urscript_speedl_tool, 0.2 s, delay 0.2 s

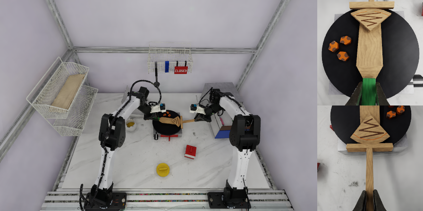R 248 791 557, -57 82 2, 5 1 100, 11. L -2 794 569, 59 80 -1, -3 1 -100, 17. Camera 890, 1 76 65, 100 -1 0

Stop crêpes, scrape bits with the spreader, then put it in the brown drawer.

speedl(in_tool([-0.003, -0.002, -0.102, -0.01, 0.21, -0.01]), a=5) # right
rq_move(255) # right
speedl(in_tool([0.000, 0.000, 0.000, 0.00, 0.00, 0.00]), a=5) # left
rq_move(255) # left
